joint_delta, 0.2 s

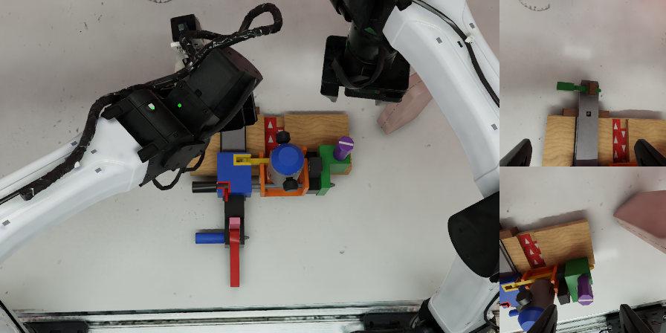R joints 24 109 109 -94 4 34, 312 -178 193, -2 -9 -100, -17 -98 9, 54. L joints -49 98 76 -33 -23 -49, 334 18 154, 62 -14 -77, 5 -98 21, 84. Camera 0 0 854, 31 -5 -95, -3 -100 4

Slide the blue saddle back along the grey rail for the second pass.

R441461475560581727499 L546601617405563579501
